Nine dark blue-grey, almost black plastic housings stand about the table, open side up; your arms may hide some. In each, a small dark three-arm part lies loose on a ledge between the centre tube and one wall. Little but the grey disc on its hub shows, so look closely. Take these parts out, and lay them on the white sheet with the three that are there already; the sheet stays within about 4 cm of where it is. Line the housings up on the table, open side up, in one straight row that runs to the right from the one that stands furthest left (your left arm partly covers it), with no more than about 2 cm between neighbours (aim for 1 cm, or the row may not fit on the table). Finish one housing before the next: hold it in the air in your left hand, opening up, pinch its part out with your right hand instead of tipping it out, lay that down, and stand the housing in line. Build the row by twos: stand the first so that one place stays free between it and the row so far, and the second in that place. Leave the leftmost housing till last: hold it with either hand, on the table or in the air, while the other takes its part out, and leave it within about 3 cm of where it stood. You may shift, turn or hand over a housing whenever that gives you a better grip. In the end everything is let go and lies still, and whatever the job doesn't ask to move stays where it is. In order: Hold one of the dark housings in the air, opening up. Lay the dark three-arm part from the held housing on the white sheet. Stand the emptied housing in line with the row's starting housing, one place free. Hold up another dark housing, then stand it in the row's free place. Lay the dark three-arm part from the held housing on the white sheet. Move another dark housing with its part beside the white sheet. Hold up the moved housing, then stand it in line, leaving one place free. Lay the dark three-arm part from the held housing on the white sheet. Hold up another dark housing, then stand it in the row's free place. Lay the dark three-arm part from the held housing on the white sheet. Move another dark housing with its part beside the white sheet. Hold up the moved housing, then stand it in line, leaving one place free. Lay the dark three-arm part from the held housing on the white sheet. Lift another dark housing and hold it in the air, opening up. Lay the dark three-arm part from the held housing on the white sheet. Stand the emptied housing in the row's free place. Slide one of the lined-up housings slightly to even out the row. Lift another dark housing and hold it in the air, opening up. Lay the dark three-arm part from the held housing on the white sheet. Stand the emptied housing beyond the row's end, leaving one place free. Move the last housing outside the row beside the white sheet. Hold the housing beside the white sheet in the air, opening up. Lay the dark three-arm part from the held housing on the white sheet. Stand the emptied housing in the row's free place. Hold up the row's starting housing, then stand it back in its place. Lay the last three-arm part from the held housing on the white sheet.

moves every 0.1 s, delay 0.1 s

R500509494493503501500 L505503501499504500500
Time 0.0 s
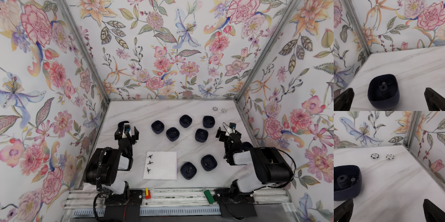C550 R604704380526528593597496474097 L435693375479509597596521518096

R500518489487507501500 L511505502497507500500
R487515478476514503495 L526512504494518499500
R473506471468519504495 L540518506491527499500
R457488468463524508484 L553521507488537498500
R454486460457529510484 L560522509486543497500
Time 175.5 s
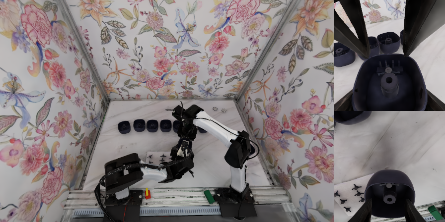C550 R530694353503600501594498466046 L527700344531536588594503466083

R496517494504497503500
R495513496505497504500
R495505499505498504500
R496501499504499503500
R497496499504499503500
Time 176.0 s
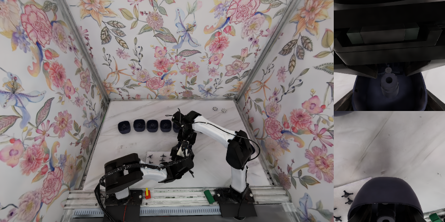C550 R530703351503600501595497468046 L527700344531536588594503465083

R498495498504499503500
R498495497503499502500
R499495497503499502500
R499494497503499502500
R499494497503499502500
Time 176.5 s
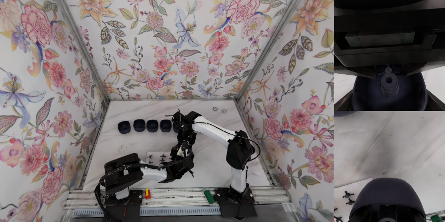C550 R530703351503600502595498468046 L527700344531536588594503465083

R499494498502499502500
R498496499
R499499499
hold
hold
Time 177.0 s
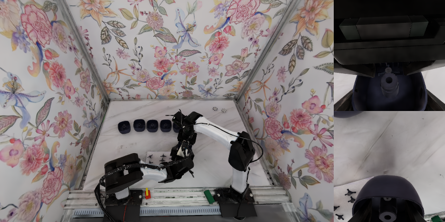C550 R530702351501600504595500468046 L527700344531536588594503465083

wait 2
R499502499
R498504499499500499500
R499508499498500498500
R499512499497501497500
R500512500497501497500
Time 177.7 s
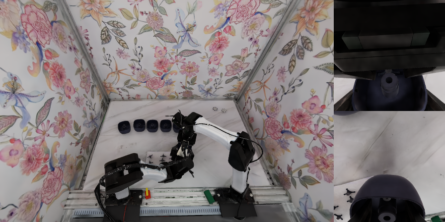C550 R529702350501600504595500469046 L526700344531536588594503466083

R500512500497501497500
R500512500497501497500
R500512500497501497500
R500512500497501497500
R500509500498501498500
R500504500
hold
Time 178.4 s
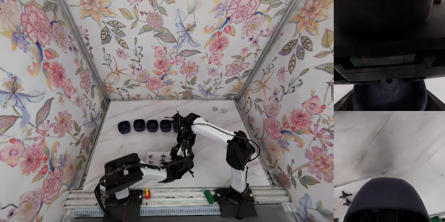C550 R529705350503600501595497469046 L526700344531536588594503466083

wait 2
R500500501500500500492
R500500501500500500492
R500500501500500500485
R500499501500500500489
R500499501500500500492
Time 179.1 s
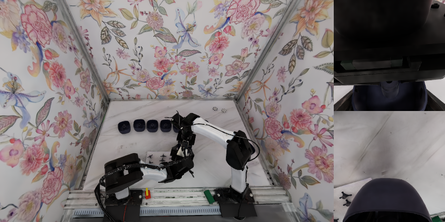C550 R529705350504600501595497469036 L527699344531536588594503466083

R500499501500500500492
R501497500500500500492
R501495500
R501487499499500499490
R502479498
R503472498
R504469498
R505473500
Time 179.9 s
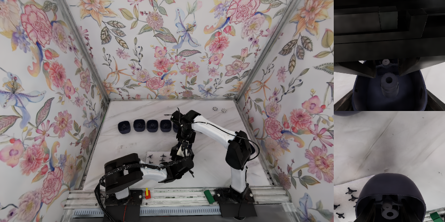C550 R528697351502600503595499469036 L526699344531536588594503466083

R505479502499499498490
R507490501498499498490
R507497500498499498490
R507499500
R505499500
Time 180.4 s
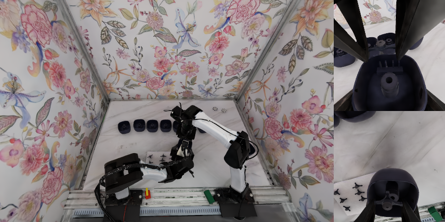C550 R528692352502600503595499468036 L526699344531536588594503466083

R503499500
R503499500
R503498500
R503499500
R502499500
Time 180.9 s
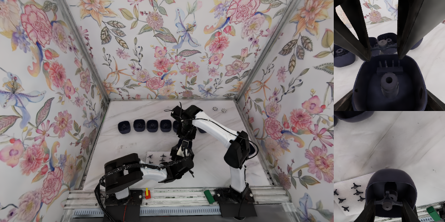C550 R529692352503600502595498469036 L527699344531536588594503466083

hold
hold
hold
hold
R499502500 L496501501500501500490
R500504500 L493500502500502499490
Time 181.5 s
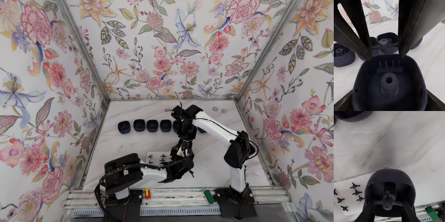C550 R529692352503600502595498470036 L527699344531536588594502466083

R498504501 L476500506500506499490
R497504502501501501490 L459502512501508499490
R494516499501500501490 L450507517502519499490
R490527496502500502490 L456507518504530498490
R479541476502496502490 L468515516505546499490
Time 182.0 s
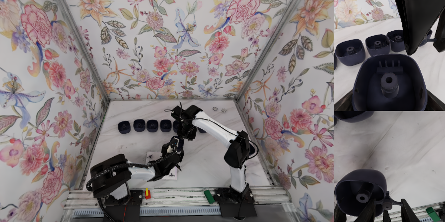C550 R529696352504600501595497470036 L508702350539538584590501457083

R467545460503493504490 L481518512506558498490
R451542440504489506490 L490519510506561497490
R443537430505487509490 L493523508505562496490
R445535434504489510490 L494517508505550496490
R452536440503491509490 L497506509506537495490
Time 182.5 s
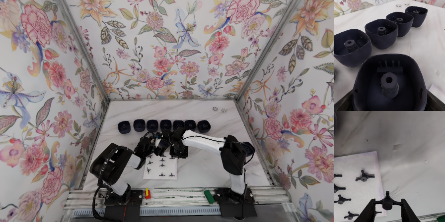C550 R516717327507600501599493489036 L493714364571542556563497423083

R467531462502495508490 L506499495506527496490
R480530477500498505490 L511500484503519497490
R492524490 L509505483500513498490
R498516494 L506507487499508499490
R499509495 L504507490499506499490
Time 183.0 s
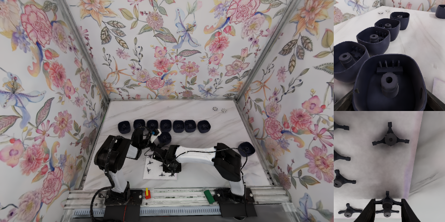C550 R508726317502600503600498496036 L494712366582536544547501412083

R500506495 L503507492498505499490
R500505495 L502508494499503499490
R501505495 L502507496
R502505494498502499514 L501508498
R502504495499501499511 L500509498501500500490
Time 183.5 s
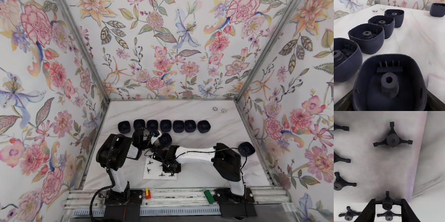C550 R508726317501600503600499495039 L494715364584536540544498410083

R501502497499501500507 L499506499
R501502497 L499503498
R500501498 L499500499501500500515
L500500498501500500515
L499501498500500500511
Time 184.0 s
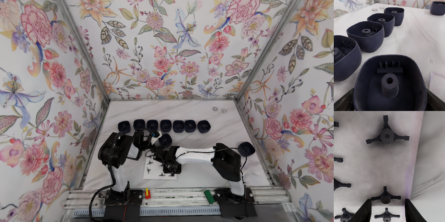C550 R509727316502600502600499493047 L495717364584536540543499410096

L499502498
R500499500 L498501496498499501500
L498500495496499501500
R502495499500499498500 L496485495494498502500
R504491499 L494470496493496502500
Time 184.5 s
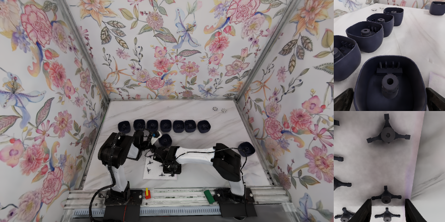C550 R508727316502600502600499494047 L494716363584537539543497410096

R503474503501496498500 L478451503494486503500
R502457508502494498500 L463446510494475505500
R495448532506485500500 L437458516491460507500
R491446554510477502500 L418472520489449507500
R492460578515469503525 L406494520485442506500
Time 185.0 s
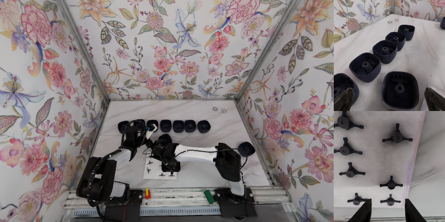C550 R505716321500600504600500505047 L481691366569536563566503425096

R494477593517465502525 L402508518484439505500
R497494587516466499538 L404514515484441503500
R494502577514469499525 L406513512486442502500
R493500552511478500513 L424507509490454502500
R493495534508486501500 L442498508495465501500
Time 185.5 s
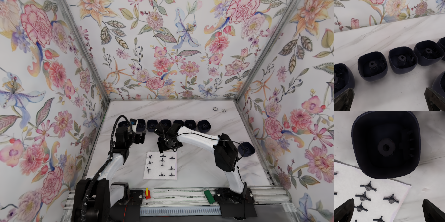C550 R504712352493598517594500535095 L450694371517551585598500481096

R493492518506491502500 L463493507498477501500
R494493512505495502500 L476495504499485500500
R496495511504497501500 L484496502499490500500
R496495510504498501500 L488495501500492500500
R497495510503499501500 L489495502500493501500
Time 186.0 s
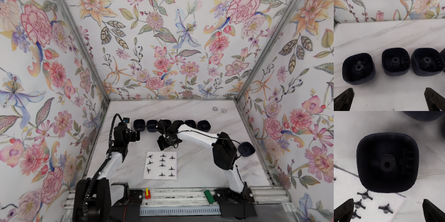C550 R503712354491598519591500542095 L443693372504552585600500495096

R497495510503499502500 L490494502500494501500
R497496508503500501500 L492495502500495500500
R498498505 L495496501500497500500
R499498504 L497499500
R499500502
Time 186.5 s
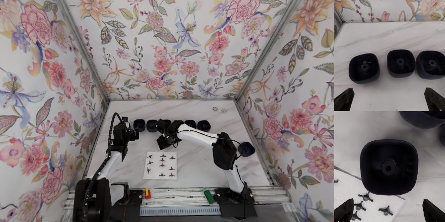C550 R502711355490597521590500543095 L441692373500553585600501500096

hold
hold
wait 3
R499502502500499501500
R497504504
R498515503
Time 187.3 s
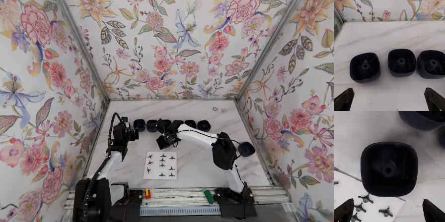C550 R502711356490597522590500543095 L440692373499553585600501501096

R499524502
R500527503
R501528504
R497520513498499499500
R494512519
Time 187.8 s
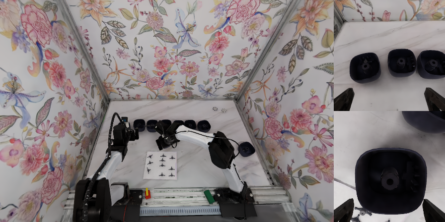C550 R501719358490597522590500543095 L440692373499553585600501501096

R492505520
R493499516499500500500
R498498505
R501501498497499499500
R504503494497499498500
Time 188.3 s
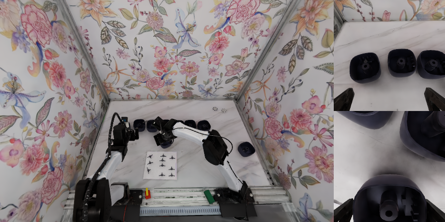C550 R497719366488596524591500543095 L440692373499553585600501501096

R504504494497499498500
R504503495497499498500
R504503495497499499500
R503503496497499499492
R502502497498500500492
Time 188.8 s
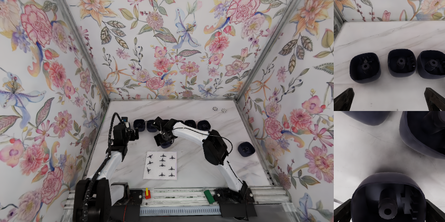C550 R497719365489597523590500543092 L440692373499553585600501501096

R501502498498500500484
R501501499499500500484
R500501499499500500484 L505500498501503500500
R501501498499500500492 L511500496502506500500
R502498497499500499492 L532505484504516500500
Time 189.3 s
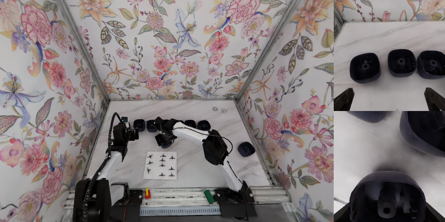C550 R498719365490597522590500543084 L441691373500552586600500500096

R504495496498500498492 L551512473504526500500
R506477496498498497490 L572522458504537500500
R507460496498497498490 L584524452505544499500
R519443504501491500490 L589523449507546498500
R534435510502485502490 L590521448508547497500
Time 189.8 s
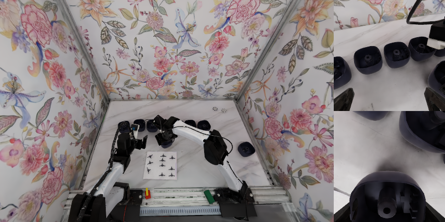C550 R498713365490598519589500546084 L465695360536545582592500460096

R561441515502478502490 L589519447509547496500
R576443520504473504490 L587516446509547495500
R587458518504469503490 L580517448507543495500
R587474516504467503490 L573516450506540494500
R583486513503464502490 L551515461504529496500
